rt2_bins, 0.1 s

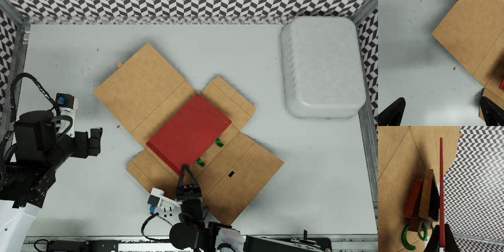R 228 10 72, 98 14 -13, 13 7 99, 5. L 323 275 167, 58 -8 -81, -13 -99 0, 91. Camera 155 7 851, 25 -1 -97, -1 -100 1

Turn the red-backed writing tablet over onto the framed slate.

0 128 128 128 128 128 128 255 128 128 128 128 128 128 0
